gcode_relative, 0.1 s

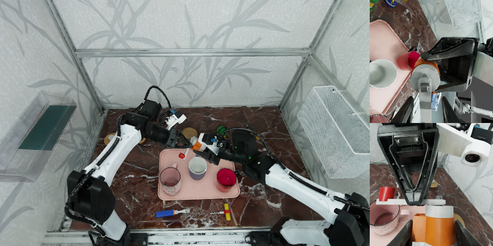R 291 -2 265, 48 82 -31, 87 -39 31, 50. L 283 47 276, -11 -87 -47, -46 -37 80, 37. Camera -116 57 889, 64 -1 -77, -1 -100 0

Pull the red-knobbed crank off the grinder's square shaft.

T1 G91 G1 X0.0 Y0.0 Z0.0 A0.0 B0.0 C0.0 S9.2
T2 G91 G1 X0.5 Y0.0 Z0.3 A0.0 B0.0 C0.0 S36.5
